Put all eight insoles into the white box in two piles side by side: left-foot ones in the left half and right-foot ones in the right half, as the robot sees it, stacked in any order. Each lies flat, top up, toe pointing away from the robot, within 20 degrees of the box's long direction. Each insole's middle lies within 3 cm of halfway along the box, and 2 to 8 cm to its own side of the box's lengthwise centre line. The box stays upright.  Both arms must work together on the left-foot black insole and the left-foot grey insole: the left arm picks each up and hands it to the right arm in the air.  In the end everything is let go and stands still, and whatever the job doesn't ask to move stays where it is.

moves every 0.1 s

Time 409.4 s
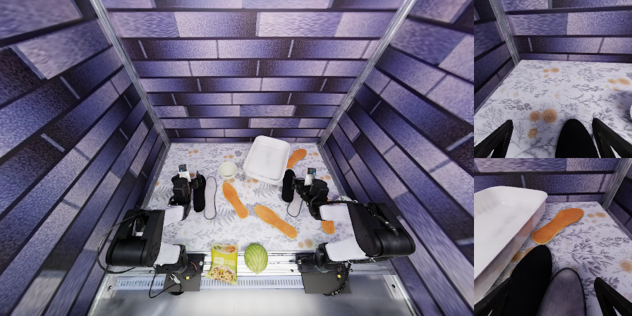C551 R593681358505538592600501494095 L434672360482529594598504517094

R492502487495494500495 L502504499492500498500
R484504474489488500495 L504508499484500497500
R472506455482479499495 L507511499473500495500
R463510443476472497495 L510511499467500493500
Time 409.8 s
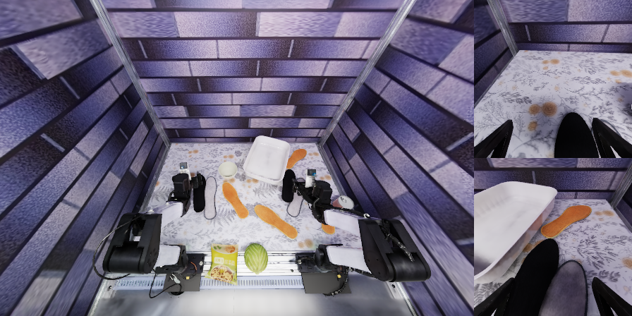C551 R589678351495543590600501505089 L434673361483542589598505517094

R458522433470468495495 L511520493460499491500
R455532425465466492495 L511531485454499491500
R453534422463465490495 L512539479450500491500
R455527422465465488500 L512543475448500491500
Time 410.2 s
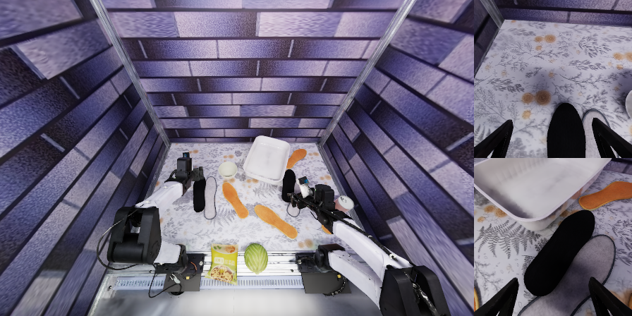C551 R578681335476563574595499532082 L437675364486568572599503516094

R459522422468466485500 L513539471448500491500
R463520420470466483500 L512534470449500491500
R468517424473469482500 L511527469452499491500
R476513430476473481500 L510523468455499492500
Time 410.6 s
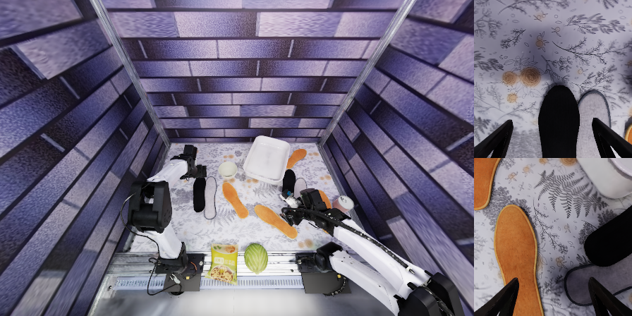C551 R561686310464585538573500568082 L441685363494595531599502513094

R486509446482480483500 L509517468462499493500
R493507459486486485500 L507512470468499495500
R501504476491495489500 L504505473478499497500
R504501487495499493500 L502501478485499498500
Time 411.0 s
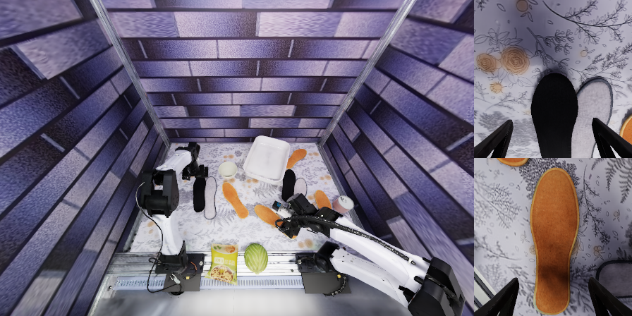C551 R557689298471593521560501580082 L443689359498600506599501512094

R505498495498502496500 L501499482490499499500
R504497498 L500498488493499499500
R502496498 L500498491495499499500
R501496498 L500498493496499499500
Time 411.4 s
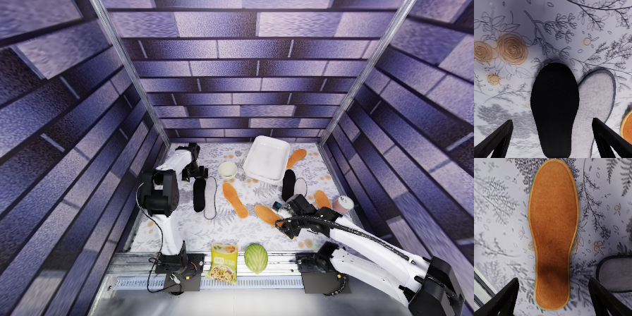C551 R558689298473594520561500579082 L443689357499600502599501512094

R501496499 L500499494496499499500
R501498499 L500499496
L499500497
L499501498
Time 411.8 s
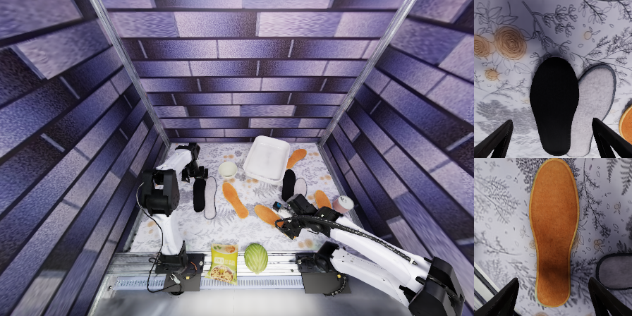C551 R558688297474594520561500579082 L443689355499600499599501512094

hold
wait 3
R498508501 L499509500501499500500
R498517502 L498517499501498500500
R498525502 L498525499
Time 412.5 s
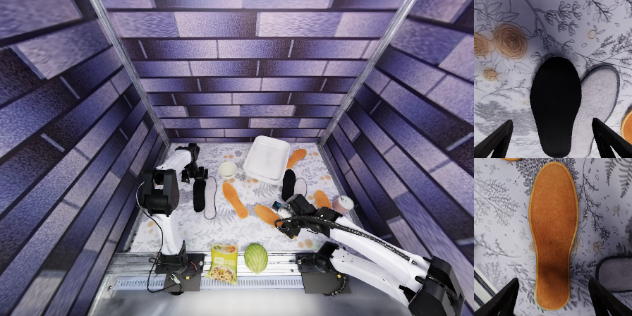C551 R557688298473594521561500579082 L443690355500600499599501514094

R500533499 L498528499
R499528500 L499524502
R498522501 L500519503
R497516502 L500514504
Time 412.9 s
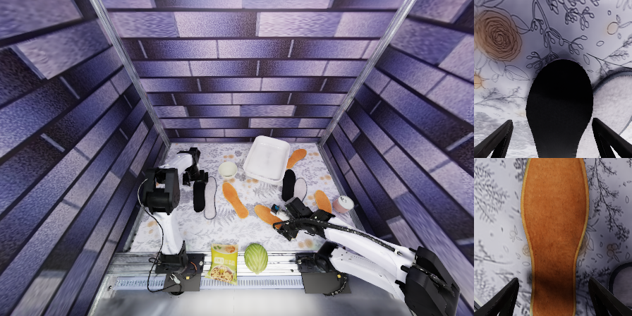C551 R558697298474595520561500579082 L443697354500600498599501515094

R498514501 L500511503
R500513500 L500511501
R501513499 L500511499
R502514498 L500511499
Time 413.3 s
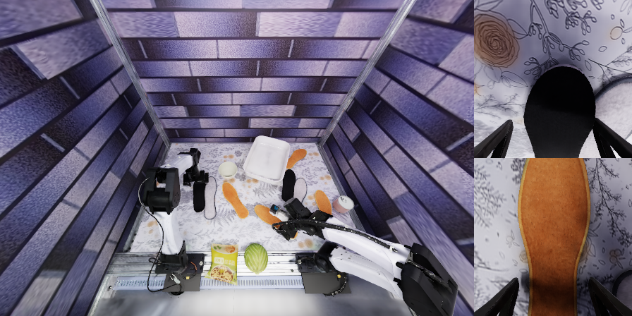C551 R557698298473594521561500579082 L443699355500600499599501515094

R502514497 L500511499
R503513497 L500511499
R502510497 L500512498
R502509497499500500495 L499512498
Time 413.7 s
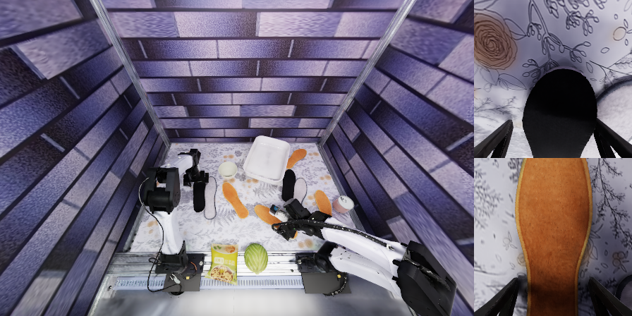C551 R557700299473594521561500579080 L443700355500600499599500515094

R503510496498501499495 L499512497
R504510496498500499495 L500512497499500501495
R504510495498500499495 L500512497499500502495
R505510494498500498495 L500511497499500502495
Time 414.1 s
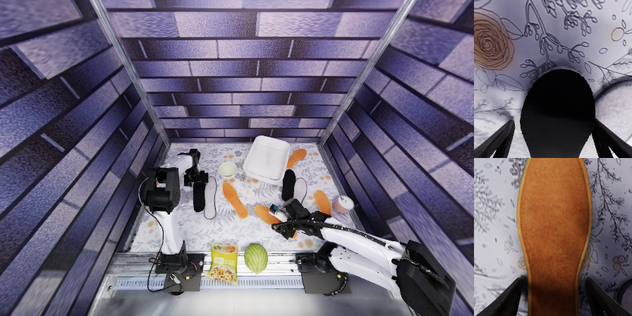C551 R555700299470593522561501579073 L443700355502600500599498516090

R506510493498500497495 L498511497499500503495
R508509493497500496495 L497511496499500503495
R509509492497500496495 L495510496499500503495
R509509492496500496495 L495510496499500504495
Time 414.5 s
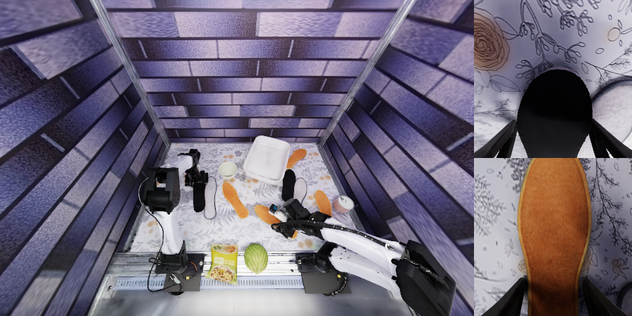C551 R555700300469592523561501579067 L444701355504600500599496516084

R509509492496500496495 L494510496499500504495
R510510491496500495495 L494510496499500505495
R509509491496500495495 L493510496498500505495
R510509491496500495495 L493510495498500505495
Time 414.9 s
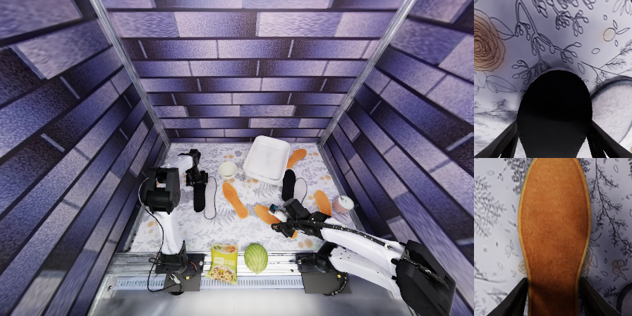C551 R555700300469592523561501579061 L445701356504600501599495516078

R511509491496501495495 L492510495498500505495
R510509491496500495495 L492510495498501505495
R511509491496500495495 L492510495498501505495
R510509491496500495507 L492510495498500505507
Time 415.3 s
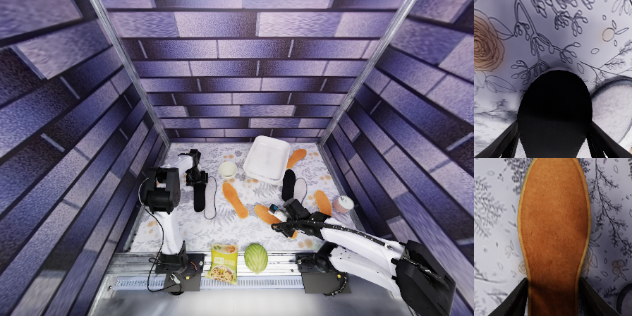C551 R555700300469592523561501579059 L445701356505600501599495516076

R510508492497501496500 L492510495498500505500
R510491492496500495500 L492510495498501505500
R510473492496501495500 L492510495498501505500
R509447492497500496500 L492510495498501505500
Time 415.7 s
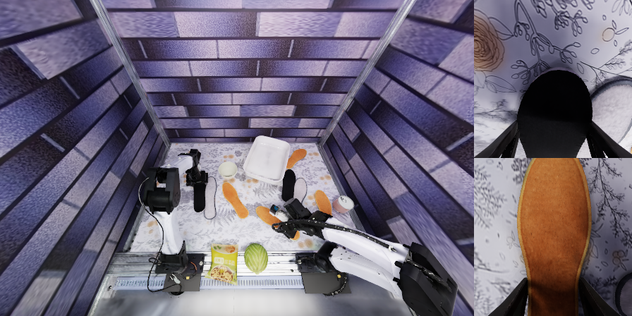C551 R557697298473594520561501579059 L445701356505600501599495516076

R504425497 L492510495498500505500
R501413503500502500500 L492510495498501505500
R504414503498503499500 L492510495498501505500
R508429519496511499500 L492510495498500505500
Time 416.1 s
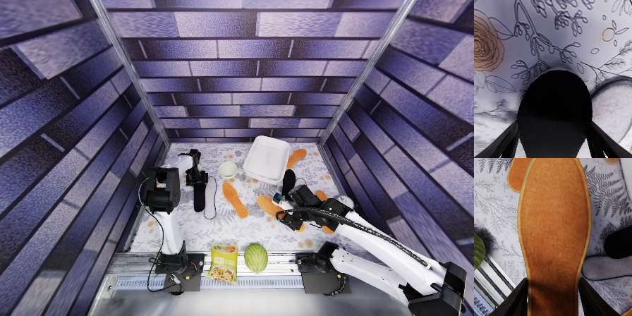C551 R555670302471593524563499578059 L445701356505600501599495516076

R510441535496519500500 L492510495498501505500
R509463554497527501500 L492510495498501505500
R505476566500531503500 L492510495498501505500
R503485575503534505500 L492510495498500505500
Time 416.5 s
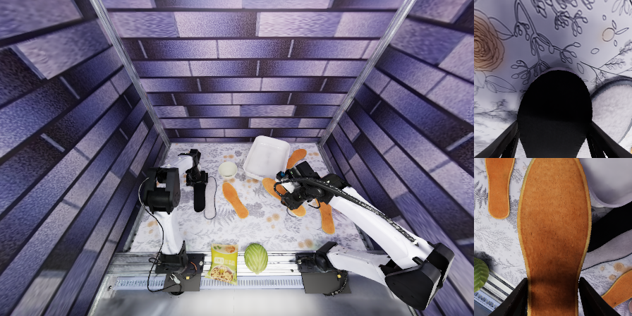C551 R558661319481595524581502558059 L445701356505600501599495516076

R501485584506536506500 L492510495498501505500
R498482591509537507500 L492510495498501505500
R498481594511538506500 L492510495498500505500
R500481594512539506500 L492510495498500505500
